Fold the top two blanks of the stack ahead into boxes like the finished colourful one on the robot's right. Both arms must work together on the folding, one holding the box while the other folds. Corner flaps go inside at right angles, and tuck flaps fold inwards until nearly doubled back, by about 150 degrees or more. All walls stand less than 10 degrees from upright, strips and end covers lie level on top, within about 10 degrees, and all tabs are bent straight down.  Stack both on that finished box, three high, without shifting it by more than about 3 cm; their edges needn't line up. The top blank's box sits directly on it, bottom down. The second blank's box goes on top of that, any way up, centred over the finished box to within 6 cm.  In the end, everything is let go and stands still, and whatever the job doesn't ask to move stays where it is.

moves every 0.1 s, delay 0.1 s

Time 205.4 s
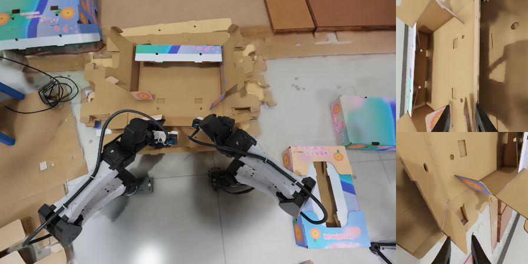C569 R533708339509568573522427565021 L474713337548557567502576435028

R503498493494513531494 L500509503498498501500
R501497494495513533500 L502502503
R500496495495514534495 L502503502
R499495495496513535500 L502504501
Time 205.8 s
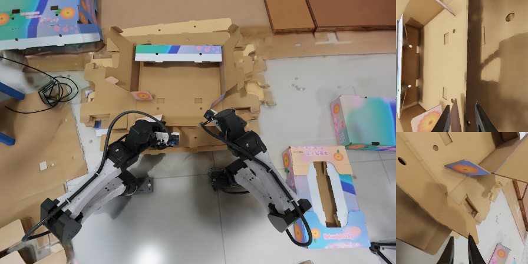C569 R541707339508572569553438558014 L474717337545559567503574433028

R497494496498512535500 L502504501
R495493496499511535500 L501503500
R493492498499510535500 L501502500
R492491499500510536500
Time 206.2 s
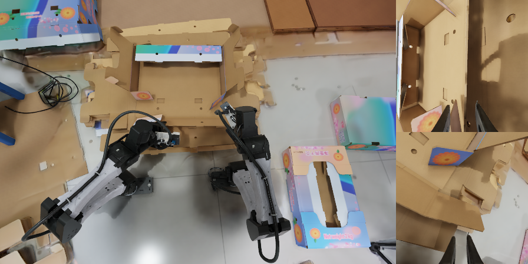C569 R548706338505575566580458542011 L474717337545559567503574433028

R491490500501510536495
R491490501501509535495
R491489503502509535493
R492489505503510535500
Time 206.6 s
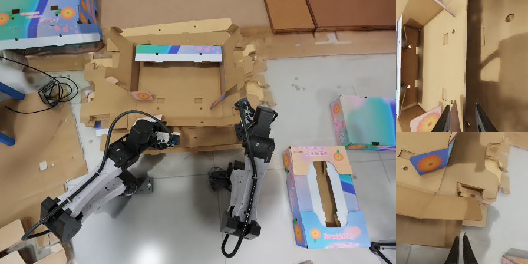C569 R554705337499576565596484521001 L474717337545559566502574433028

R487489506504504527500
R483489507505498518500
R481489506506495512500
R484491504505495509500
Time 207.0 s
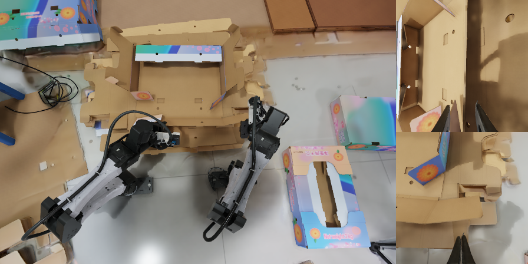C569 R555704337491575565599503510000 L474717337545559566502574433028

R486492504504495508500
R487492503504496507500
R489494503503496506500
R492496502502497505500
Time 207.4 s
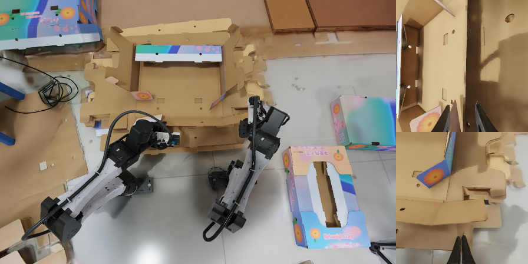C569 R553703338487573567599506512000 L474717337545559566502574433028

R494498501501498503500
R497499501
hold
hold
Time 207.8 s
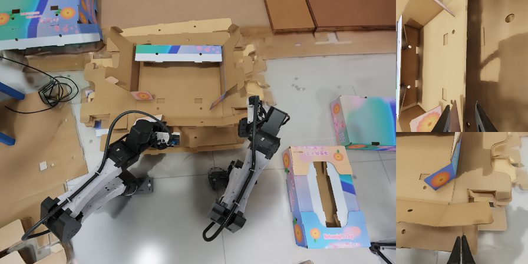C569 R551702338483572567599510514000 L474717337545559566502574433028

hold
L505506506
L509512512499500501500
L511520514497500502500
L510525513496500503500
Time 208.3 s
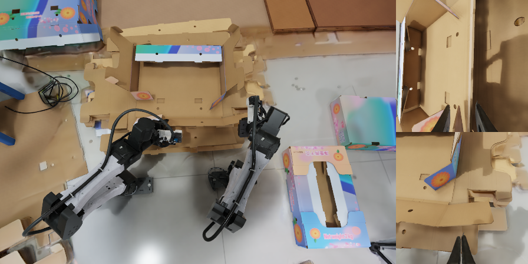C569 R551702338483572567599510514000 L477718341546558567503574433028

L510524513497500503500
L510523513498499502500
R503513492500499501500 L506517507498499502500
R506526483499498502500 L500512501497500502500
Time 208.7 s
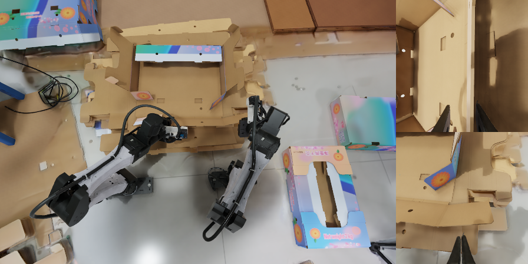C569 R551702338483572567599510513000 L482725346545561566501573432028

R504540478499496503500 L498506499
R500543480500492502500 L498504499
R497540498503490501500 L499504499499500501471
R496538514504490499500 L499504499499500501471
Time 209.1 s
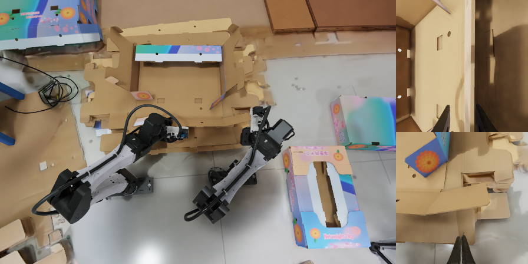C569 R555714332483574565598515509000 L482726347544561565500573431023

R496537524503493501500 L499504499498499499482
R494539525499498504500 L500504498498500499483
R496521527495502506500 L500503498498500499483
R497501527493504506500 L500503498
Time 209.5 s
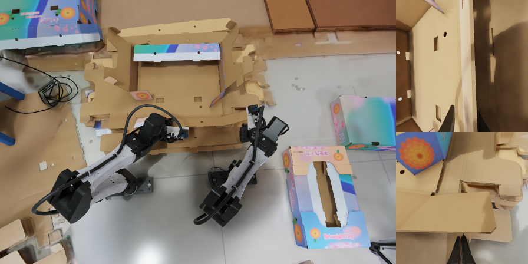C569 R555723342479570568597509521000 L482726347544562566500573432018

R493483529495505504500 L500503498
R490468532499505501500 L500503498
R480468528500506501500 L500503498
R475473525500507501500 L500503498
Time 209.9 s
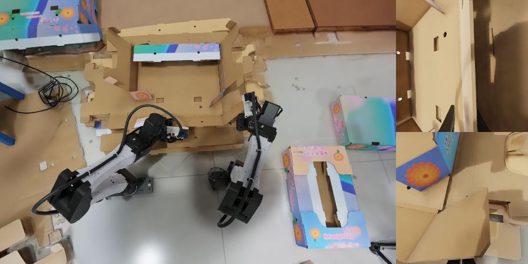C569 R550717352475572564596514522000 L482726347544562566500573432018

R468481518499507501500 L500503498
R465486514499508500500 L500503498
R463493507499509500500 L500503498
R463498502500510500500 L500503498
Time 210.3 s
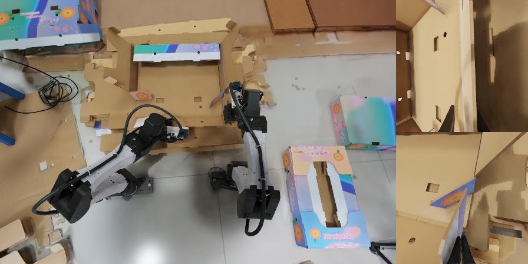C569 R535711357472573563596515525000 L482726347544562566500573432018

R467507494500511500500 L500503498
R470514489501511500500 L500502498
R478527480500511499500 L500502498
R485535474499511498500 L500502498
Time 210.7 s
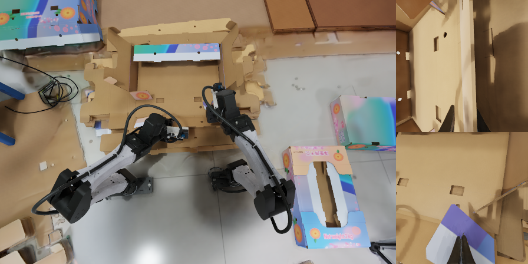C569 R519713355472573562595515526000 L482726347544562566500573432018

R497525483500510499500 L500502499
R507513494501510499500 L500502499
R514492511502508499500 L500502499
R516478521502505499500 L500502499
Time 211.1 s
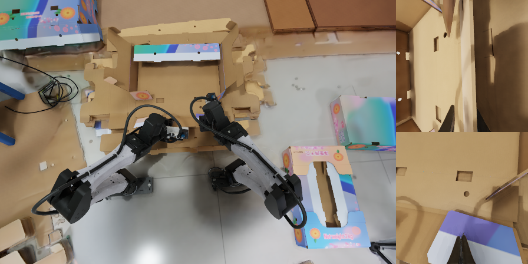C569 R515719349476574563597515520000 L482726346544562565500573432018

R528467521508509503514 L500502499
R536464514515512507511 L500502499
R543466506519515510519 L500502499
R544467503521516511511 L500502499
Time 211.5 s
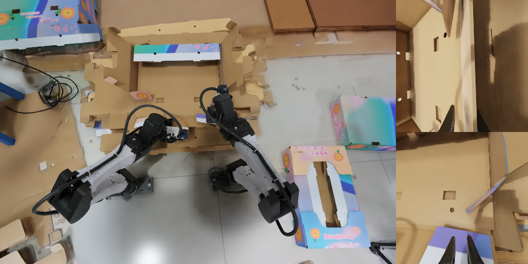C569 R525708356481566573598519508014 L482726346544562565500573432018

R545477501517516510518 L500502499
R544480502516516510512 L500502499
R543481502516516511517 L500502499
R541480501517516512512 L500502499
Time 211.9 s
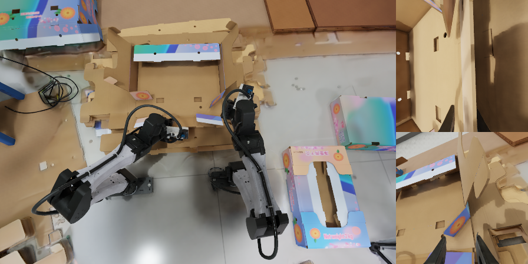C569 R541695358492542590595531494037 L482726346544562565500573432018

R525492499510509509506 L500502499
R509503498503503506500 L500502499
R500510499499499503500 L500502499
R500509499
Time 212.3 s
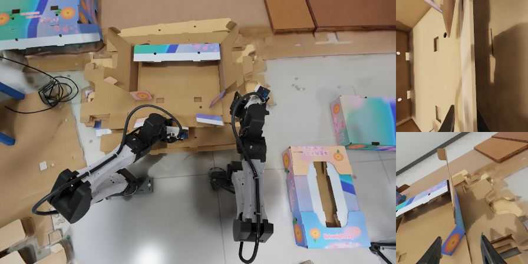C569 R549689359499530595591541488045 L482726346544562565500573432018

R501509499 L500502499
R502509499 L500502499
R502506499 L500502499
R501502499 L500502499
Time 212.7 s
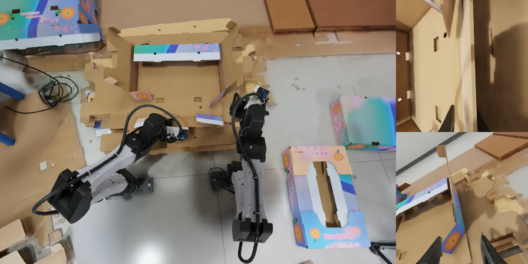C569 R549691359499531595590541488045 L482726346544562565500573432018

hold
hold
L500502499
hold
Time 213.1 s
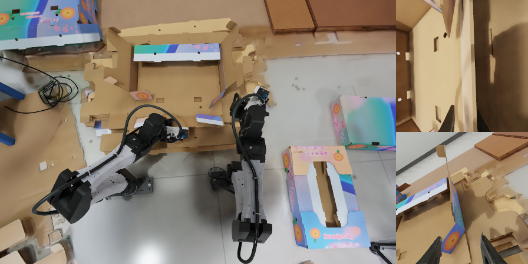C569 R549691358499531595590541488045 L482726346544562565500573432018

hold
R500498511501498499496
R499495521501496497500
R498499529499496497494
R497499531498495497495
R497492531500496497495
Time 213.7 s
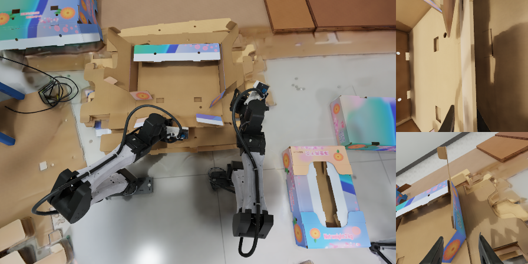C569 R549692365497531595591541490039 L482726346544562565500573432018

R497486531502497497500
R497484521502499498487
R497486511501501499488
R497486505501502500482
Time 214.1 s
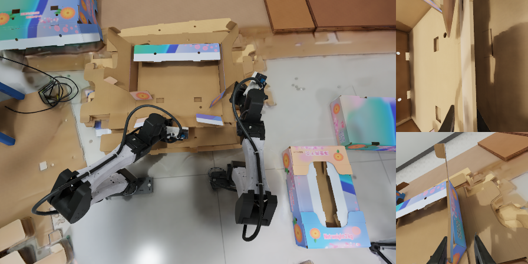C569 R549693374495533594591540490027 L482726346544562565500573432018

R498484503501504501488
R500487503500505502482
R500489503499505502488
R502490502500505501500
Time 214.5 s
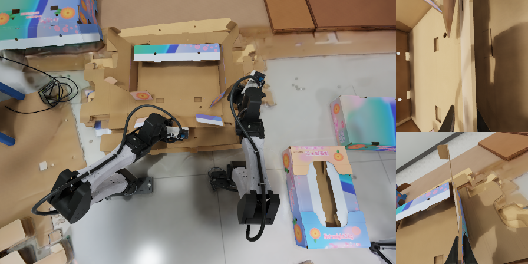C569 R547691374496533594591541489003 L482726346544562565499573432018

R502490502501503500500
R499490502497510499500
R496490503494518498498
R497487503493524498498
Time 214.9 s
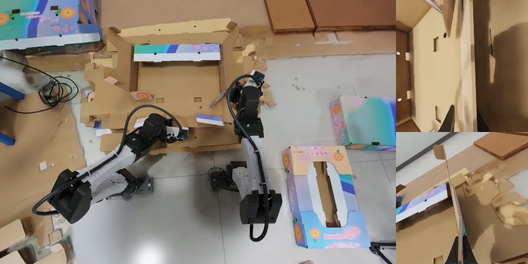C569 R546691374502536593590540483003 L482726346544562565499573432018

R502489502492528499498
R507490502492530500498
R508491501493530500498
R508493501493530500498
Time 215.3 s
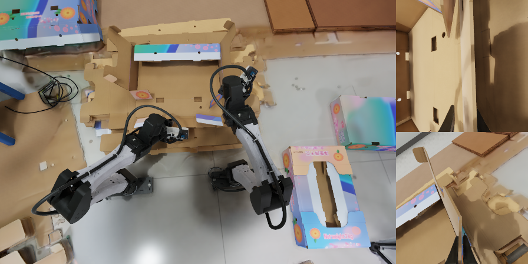C569 R543689375523546586584536458003 L482727346544562565499573431018

R506495502493530500498
R505494503493529500498
R504494503494528499498
R503494503494527499498
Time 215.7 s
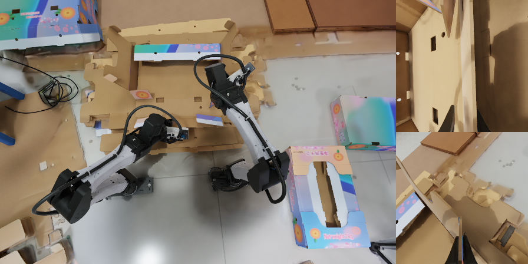C569 R544688375545557569567530432003 L482727346544562565499573431018

R502494504495527499498
R501494504495526499498
R500495505496526500498
R499495504499517500498
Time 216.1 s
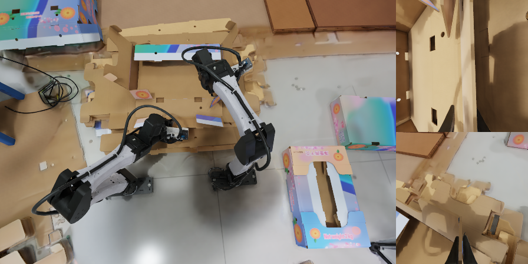C569 R544688375562564545544519412003 L482727346544562564498573431018

R499496504502509499498
R499495503504504499514
R499495504503502499510
R499495504503501499506
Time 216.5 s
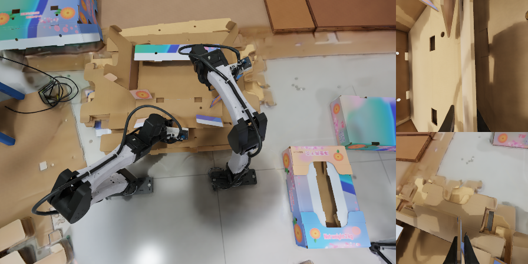C569 R544688375566565537534518408009 L482727346544562564498572431018

R499495504
R500497502
R500498502
hold
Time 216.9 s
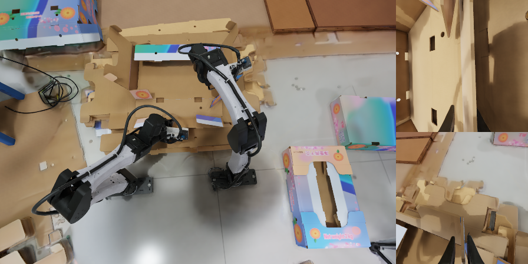C569 R544687376566564538534520408013 L482727346544562564498572431018

R500499500499500498511
R500499500499500499511
R500499500500500500505
hold
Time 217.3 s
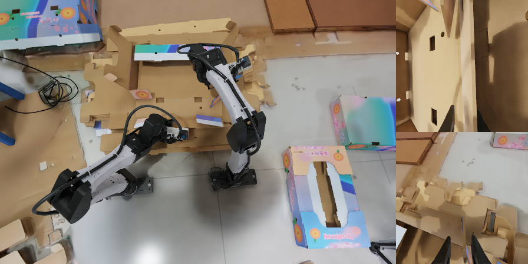C569 R544687376568563538534518408023 L482727346544562564498572431018

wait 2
R494498497
R488495494
R487495500503498501500
R491498507506496502500
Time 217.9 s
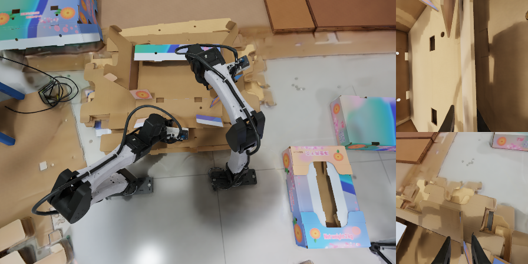C569 R542686375567563538535518408023 L482727346544562564498572431018

R496499510504497501500
R499499507
R499498506
R498497509
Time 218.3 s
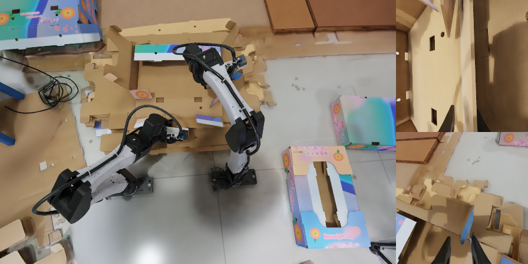C569 R540685378565563542537523410023 L482727346544562564498572431018

R499499508
R500501505
R490491493503494500500
R479480484507490501500
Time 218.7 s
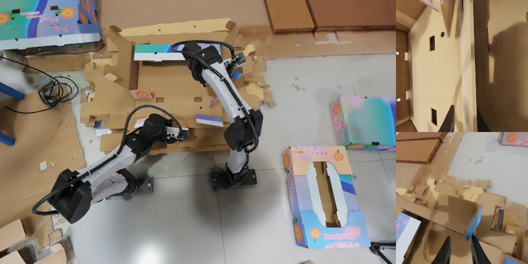C569 R538685380565563543538523410023 L482727346544562564499572431018

R483484477504481499500
R495492474501475496500
R506501472495472490495
R507508472491469486495
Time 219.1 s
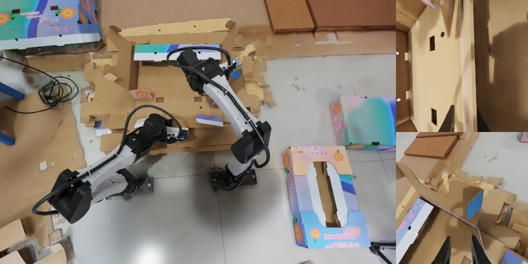C569 R533681374554559560553531421022 L482727346544562565499572431018

R503513474488466484495
R502516474487465484500
R500517474487464484500
R499519475488463485500
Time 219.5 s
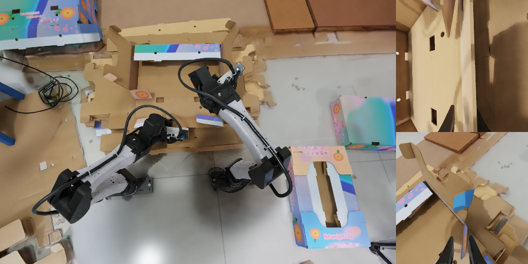C569 R535683367541556572577521440016 L482727346544562565499572431018

R501523475489463485494
R502526475489462485494
R510536475490463486495
R514544475491463488500
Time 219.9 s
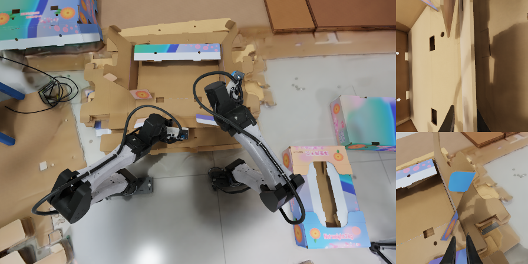C569 R538688359523557579594508467009 L482727346544562565499572431018

R521555476492465490492
R521560479494466493494
R505543487496471496500
R484525494497473498500
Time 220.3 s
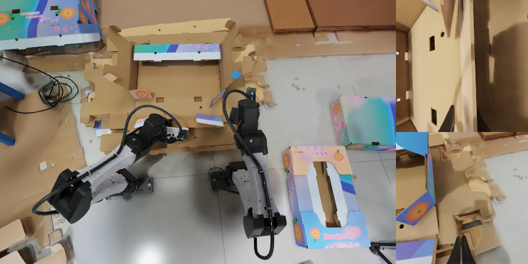C569 R553703351514560579599499483000 L482727346544562565499572431018

R476507500500479500500
R484504500501487501500
R490504500501492502500
R492504500501494502500
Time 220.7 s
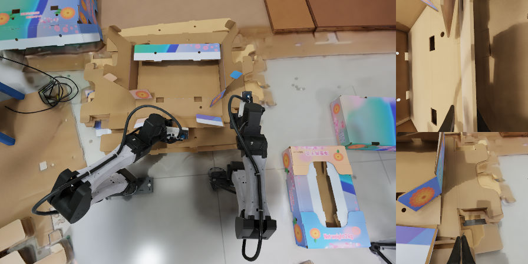C569 R550706350502562579600497500000 L482727346544562565499572431018

R494504499500496502500
R496502499
hold
hold
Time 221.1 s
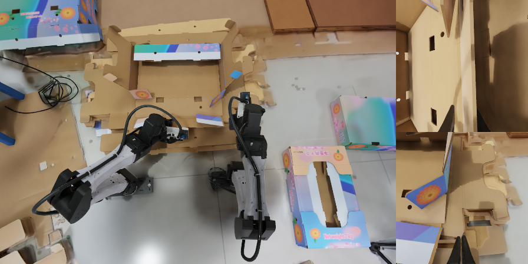C569 R548707350497561579600498505000 L482727346544562565499572431018

hold
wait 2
R492506510
R482513520499501500500
R475521525495502500500
